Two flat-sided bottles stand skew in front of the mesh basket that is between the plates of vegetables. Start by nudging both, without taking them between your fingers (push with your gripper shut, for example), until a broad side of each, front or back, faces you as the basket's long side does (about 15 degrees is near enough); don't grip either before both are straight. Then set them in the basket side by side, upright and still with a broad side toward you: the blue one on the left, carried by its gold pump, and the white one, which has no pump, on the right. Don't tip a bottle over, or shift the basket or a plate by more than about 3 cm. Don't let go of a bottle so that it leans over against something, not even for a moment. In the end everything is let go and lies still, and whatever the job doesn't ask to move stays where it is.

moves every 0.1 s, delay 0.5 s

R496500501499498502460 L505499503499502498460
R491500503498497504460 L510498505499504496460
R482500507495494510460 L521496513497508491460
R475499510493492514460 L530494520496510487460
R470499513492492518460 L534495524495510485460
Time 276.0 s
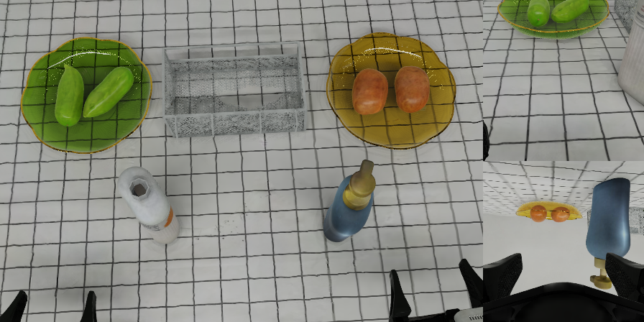C570 R572701279488527595401504487100 L435707270505536593600493497100

R468498515492493519463 L535494526496508485463
R470498515493495517478 L529497524498504489479
R472499516494497515500 L523501522499501492500
R480501514496500510500 L512508516499497500500
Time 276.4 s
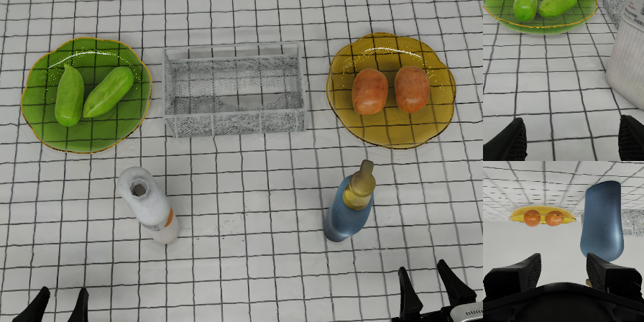C570 R567703280481533593402497481038 L440708273515541590599486490037

R487503512497503505500 L504514512499494506500
R498508510498505498500 L503521511499494512500
R504507507499506495500 L497518508499493510500
R511511505499508491500 L502520509500495510500
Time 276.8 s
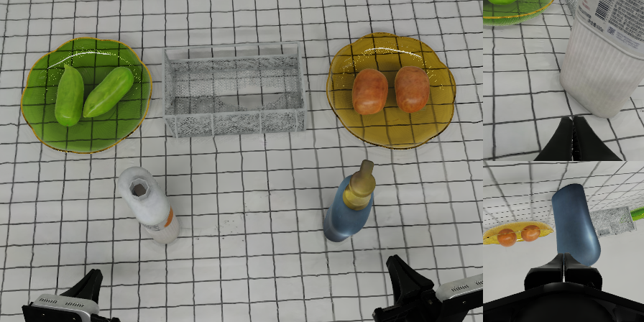C570 R558704283468538587406478475000 L449709279527543586595476482000

R510520506497510487500 L510525511499497510500
R509528508496512484500 L517530513499498511500
R507532511497513483500 L520530517501499509500
R504531513498513484500 L520530520502500508500
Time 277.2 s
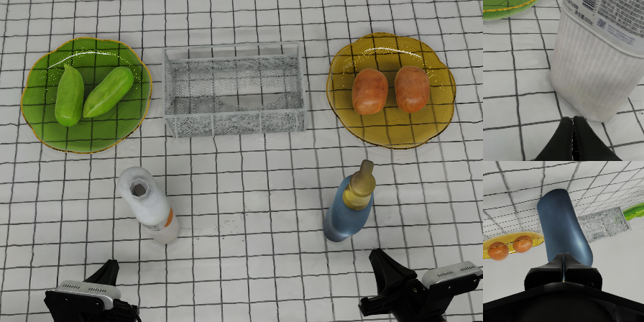C570 R554707286466541585407471477000 L453714283522547586597482485000

R500530516499511488500 L515523517502501503500
R499531518500509490500 L510517513
R498526515500505494500 L505508508
R497520512 L503503506
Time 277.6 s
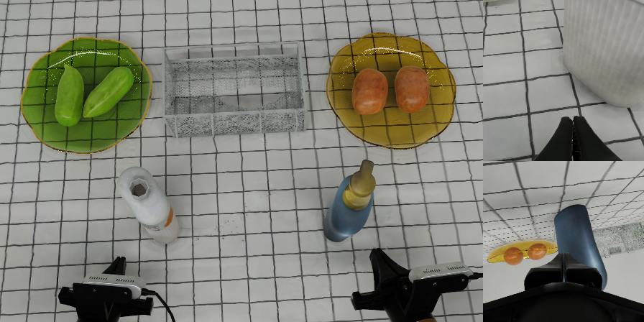C570 R556715287480549585402484486000 L455724286513553584599495488000

R498510507 L502499504
R498504504 L501499503
R498501503 L501499503
R499500503 L501499503
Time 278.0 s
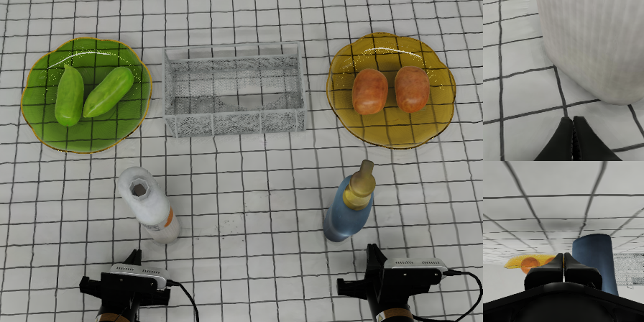C570 R557727292501554584400501500000 L459733290512553584599501485000

R499500502 L501499503
R499500502
hold
hold
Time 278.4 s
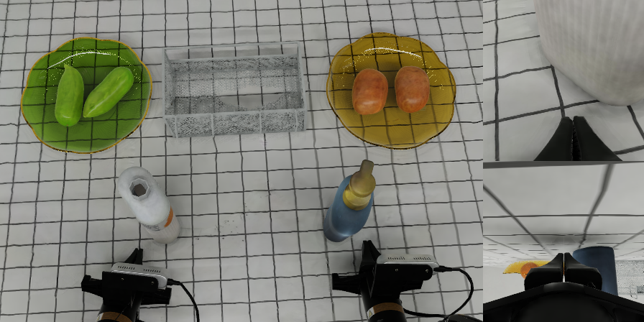C570 R557730294501554584400501500000 L459733290512553584599501485000

hold
hold
hold
R497500502 L503500502
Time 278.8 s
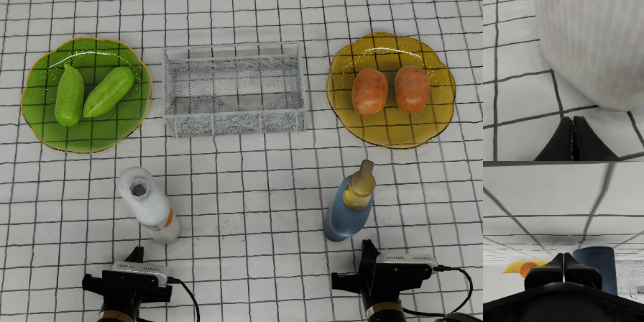C570 R556730294501553585400502500000 L459732291512552585599500486000

R494500504 L506500505
R487500507 L513501509
R482501509 L518502512
R479503507 L520503511
R479504505 L519504508498499502500
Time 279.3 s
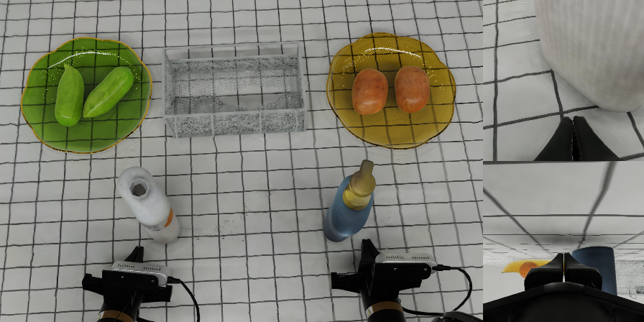C570 R556730294500553585400501500000 L460732291512552585599500486000

R478504504 L519504507498499502500
R478503505 L519504508
R478503507 L519504510
R479503508 L518504511
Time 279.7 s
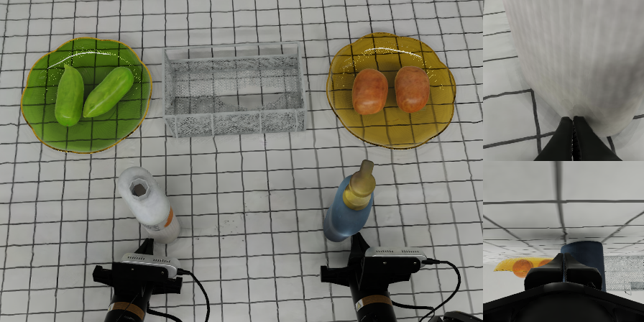C570 R551729297500551586400500500000 L465731295513550585599498486000

R480503510 L517503512
R481502512 L515503513
R483502514 L513503515
R485502516 L510504517
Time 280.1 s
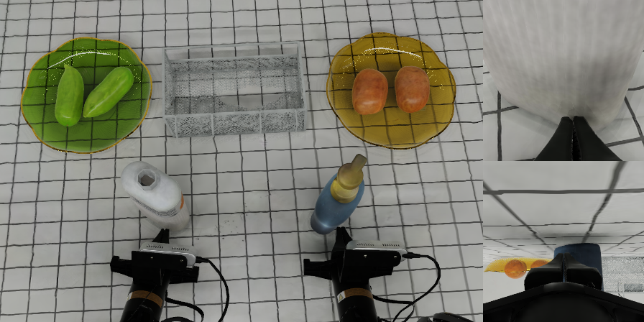C570 R544729300501552586400500501000 L472732300512550586599498487000

R488503517 L507503514
R490503518 L504503510
R493503514 L502503505
R494502510 L500503501
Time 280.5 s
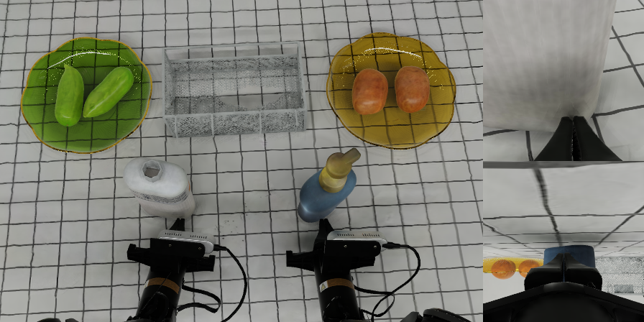C570 R537730305500552586400500500000 L478732305513550585599499486000

R495502505 L500503499
R497502502 L500503499
R498502500 L500503499
R498502499 L500503499
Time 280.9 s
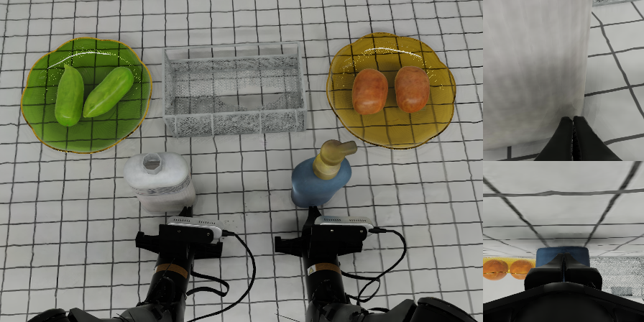C570 R533730310501552585400501501000 L480732309512551585599499487000

R498501499 L499502498
R498501499
R498501499
hold
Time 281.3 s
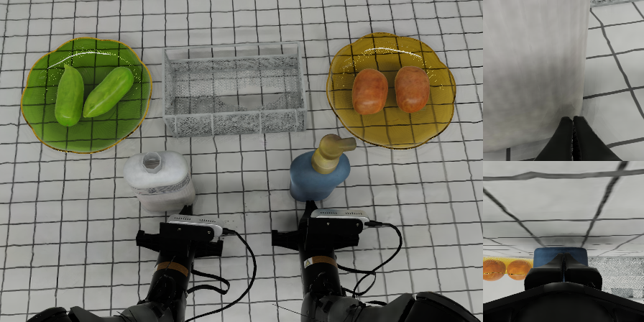C570 R533730312502552585400501501000 L480732310512551585599499487000

hold
hold
hold
hold
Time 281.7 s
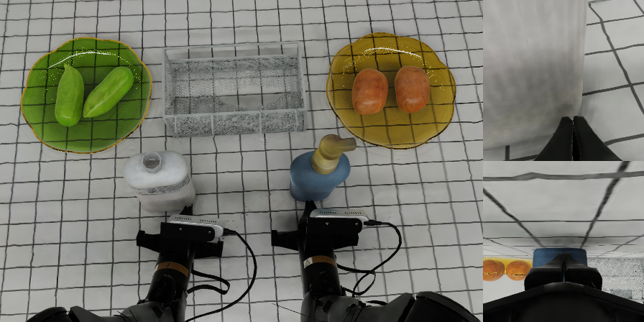C570 R532731312501553585400502500000 L480733309512552585599500487000

R500495495 L500495494
R500490490 L500490489
R501479483502498501540 L496476483503500500540
R505472478503496501540 L494465478505500500540
R510467484506492501540 L489452484510499499540
R512464493509489501540 L485444493515498498540
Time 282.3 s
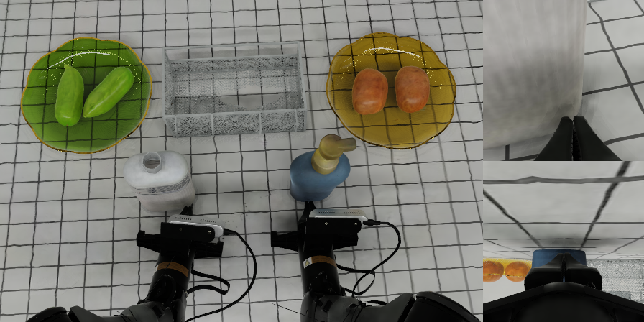C570 R532731312501553585400502500000 L480733309512552585599500487000

R513461501512485502531 L482437501519497498530
R512459505515484503515 L480434504521497498515
R511459506515483504500 L480433504521497498500
R509459506515483504500 L480434504521497499500
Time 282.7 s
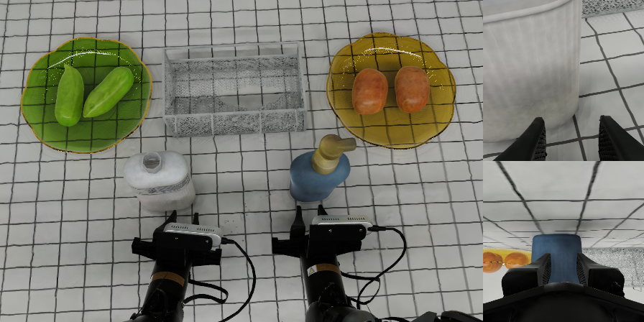C570 R532722307496550586400499495044 L479722304512548587599499486044

R508462505514484503500 L484448504517497499500
R506466503512485503500 L487461503513498500500
R505471501510486503500 L493478502508499500500
R505474501509486503500 L497488501505500500500
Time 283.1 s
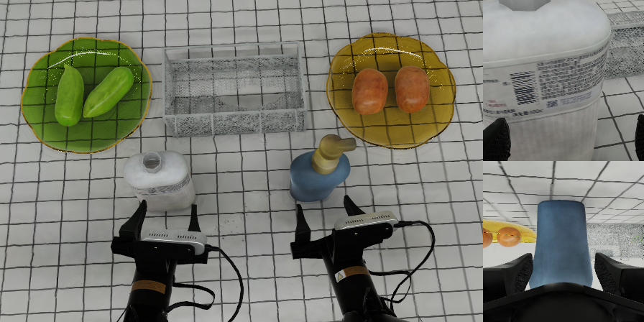C570 R536711308482540590402499481074 L475704305511531595599499489074

R504482499506489502500 L499494500503500501500
R502487497504491502500 L499495500
R500492497502495501500 L499495500
R500495498501498502500 L499496500
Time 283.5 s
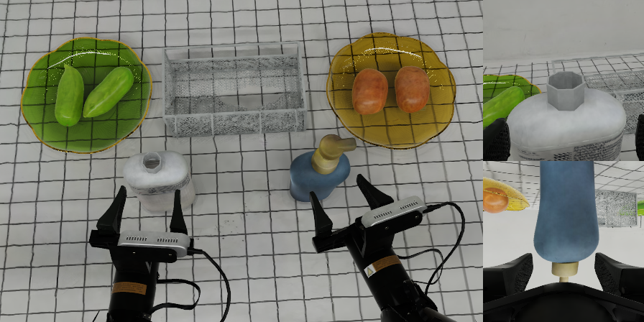C570 R539698311465524591407500464074 L470688306509515599600499491074

R499496498 L499497500
R500497499 L499498500
R500497499
R500497499
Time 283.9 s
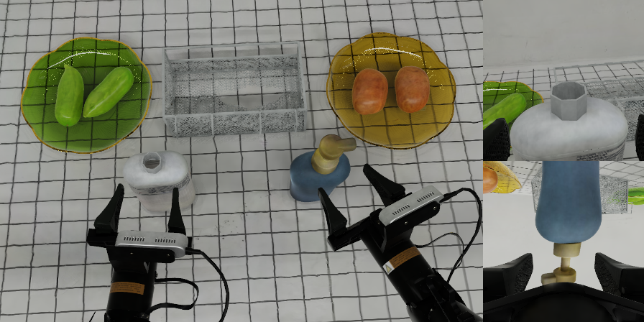C570 R540692311454518587411501453074 L470687306509513599600500491074

R500498499
hold
hold
hold
